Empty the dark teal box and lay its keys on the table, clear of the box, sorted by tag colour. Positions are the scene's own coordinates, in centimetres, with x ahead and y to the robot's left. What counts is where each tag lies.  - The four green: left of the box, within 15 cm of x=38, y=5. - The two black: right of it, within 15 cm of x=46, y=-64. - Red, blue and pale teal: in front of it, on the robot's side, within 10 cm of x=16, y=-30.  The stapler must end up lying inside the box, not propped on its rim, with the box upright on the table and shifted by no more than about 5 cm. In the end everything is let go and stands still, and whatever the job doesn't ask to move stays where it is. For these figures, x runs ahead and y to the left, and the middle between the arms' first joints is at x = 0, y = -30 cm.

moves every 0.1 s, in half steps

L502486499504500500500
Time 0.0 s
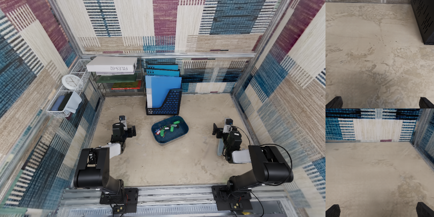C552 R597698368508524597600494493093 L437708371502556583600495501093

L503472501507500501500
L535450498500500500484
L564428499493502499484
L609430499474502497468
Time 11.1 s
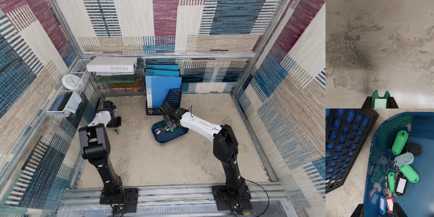C552 R509698374494586550550546427036 L415716376495596527599502511021

R488526472476516505500 L499534494489506496490
R504522476484510499500 L497514495494504496490
R510518479488506495500 L497506495495502498490
R508516485492502493500 L497506495
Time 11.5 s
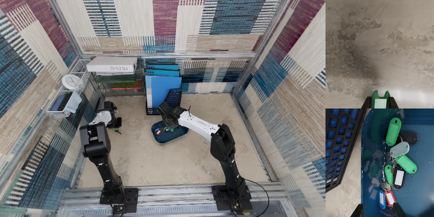C552 R507699372493589545545543422036 L415718376495597525600502510021

R507514487492502493500 L497506495
R505514488495500494500 L498510492495502498490
R504512491496500496500 L498510492495502498490
R505510493 L498508492
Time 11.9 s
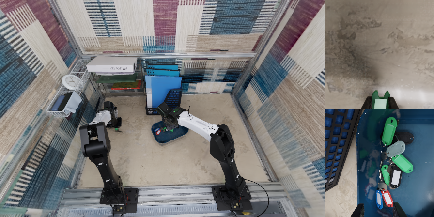C552 R508700371495590544545541421036 L415719376496597524600502509021

R504508496 L500504496
R505508497
R504506498
R504506498
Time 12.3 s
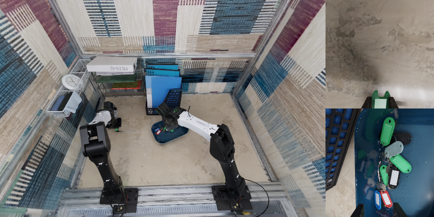C552 R508700370495590543546540421036 L415719376496597523600502509021

R502504499
hold
hold
hold
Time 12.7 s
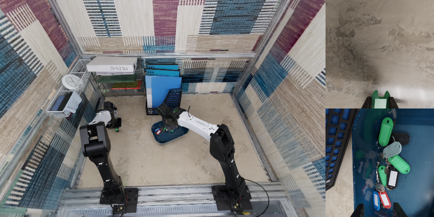C552 R508701370496590542546540420036 L415719376496597523600502509021

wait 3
R496514496492500502500 L500494500500500500514
R491530491483500506500 L500488500500500500515
R491558496473500509500 L500468500504500500513
R493574504467502510500 L500450500510500502500
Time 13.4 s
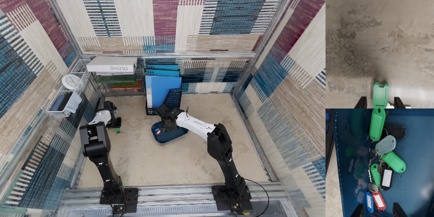C552 R507707369495594535546533418036 L415718376497597523600502509034

R496570509470504508500 L500420500520500504500
R500564509476504505500 L498386501528500506500
R499544503484502504500 L500388500528500506500
R496530500489502501500 L500414496522500504500
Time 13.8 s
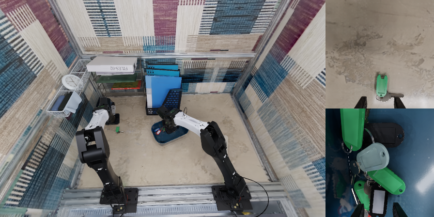C552 R508720370495597523544523413036 L415704378494594535600503509034

R495516503494502501500 L502460490510500502500
R496508504 L501488488
R499506503 L500494487
R499504503 L500496487
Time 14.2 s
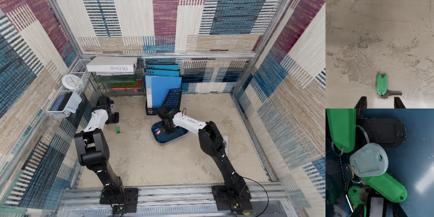C552 R507722370495598521544521413036 L415701378494593537600503509034

R499504503 L500496487
R499504503 L501494488
R501504502 L500492491
L500486496
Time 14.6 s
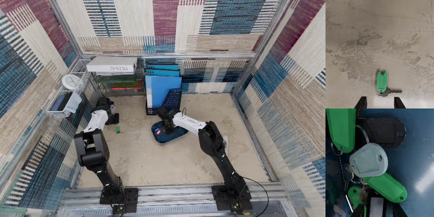C552 R507722370495598521544521413036 L415702376494593536600503509034

R501504502 L499490498
L500496500
L501502502
L501504502
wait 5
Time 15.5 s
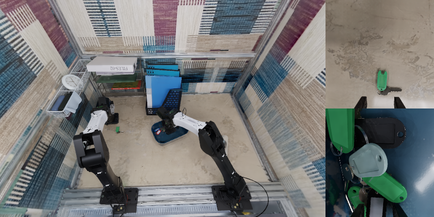C552 R507722370495598521544521413036 L415700376494593537600503509034

R498502501497500499465
R498502501497500499465
R501500502499500498481
R505500497499498498481
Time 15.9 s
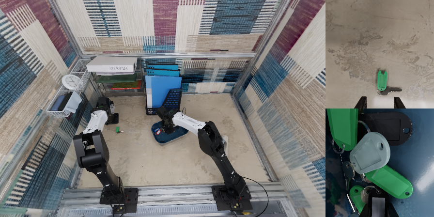C552 R506723370494598521543521412021 L415700376494593537600503509034

R505500497499498498481
R505486497502500499490
R505474497503500501490
R504434498510500506490
R504396498515500513490
R503358501522500518490
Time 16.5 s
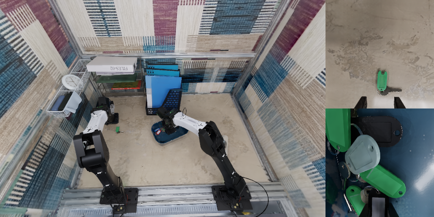C552 R507721369494598520543521412021 L415700376494592538600503509034

R496324509530500525490
R493332513530500523490
R496362509523500520490
R501412506515500513490
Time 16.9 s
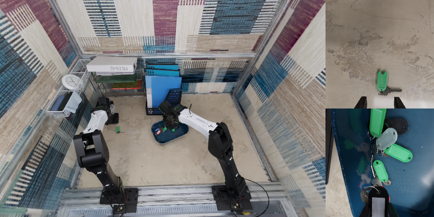C552 R507704370486594529541533415021 L415701376494593537600503509034

R503440505511500508490
R500444504510500506490
R500444504510500506490
R500444504511500508490
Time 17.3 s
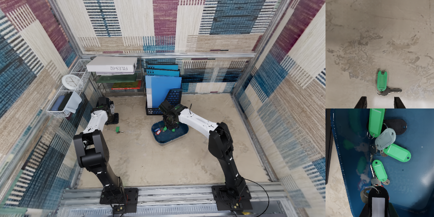C552 R507703369486595529541532415021 L415701376494593537600503509034

R499442507511500508490
R496444506511500508490
R496454506510500506490
R498472505506500504490
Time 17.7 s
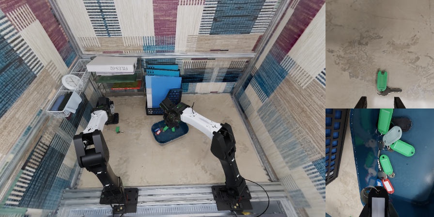C552 R506697370482593533540537416021 L415701376494593537600503509034

R502494504
R501506502
R501506502
R501506502
R501506502
R501506502
R501506502
R501506502
R500508500
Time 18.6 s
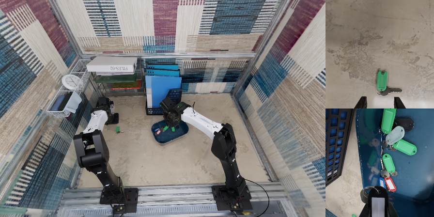C552 R506695370482592534539538416021 L415701376494593537600503509034

R500508500
R500508500
R515508504499498498490 L515500499501504502500
R529508508498496496490 L530500498501510502500
R568508520498492492490 L571500494504524503500
R605504530497488490490 L610502487504536504500
R636496539497482490490 L645500481505548506500
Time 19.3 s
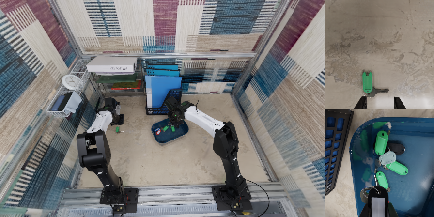C552 R518700374488594531543533416021 L427703376498593537600504497034

R647478543499478494490 L659488483510554506500
R646472541501472493490 L660482489514554506500
R643476536498470492490 L659484492514554506500
R641486532497466490490 L657488495513552507500
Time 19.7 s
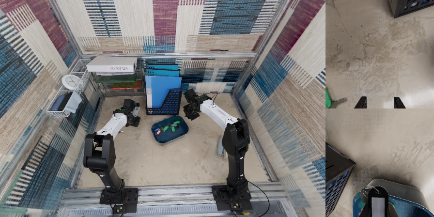C552 R545698384492595530550530419020 L455702375509591540594506467034

R640490529495466489490 L654492499511552508500
R639490531496466491490 L655494505511550508500
R636490535496466491490 L656498516511548508500
R628514537491466491490 L657500522511548508500
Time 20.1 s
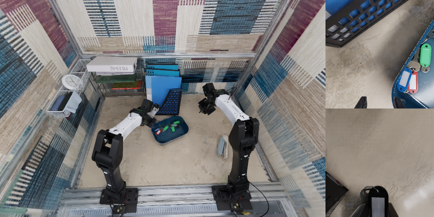C552 R571694392495595530559527424020 L482702376519590540581510442034

R622544533484468490490 L655500523511546508500
R598582520474470493490 L652500527511546508500
R580602512471472496490 L651502525509546509500
R548614503469478500490 L640504521505544511500
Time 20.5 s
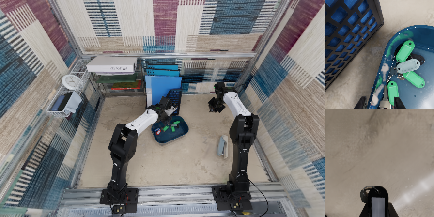C552 R591704398499598520567516428020 L510701382528587541564515424034

R526618498469482504490 L630508518504542512500
R504598494474488506490 L592512505499532512500
R493578490480492505490 L558514495496524511500
R488542490487494506490 L520516486494514510500
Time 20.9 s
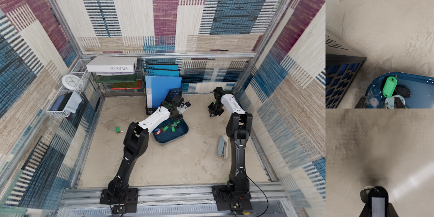C552 R594719398499600509571507430020 L526701386532586539551520416034

R488518495495496507490 L502512486495508507500
R489510496496498506490 L496510484494506505500
R488512495496498506490 L498508487496504504500
R488512495496498506490 L499508489497504504500
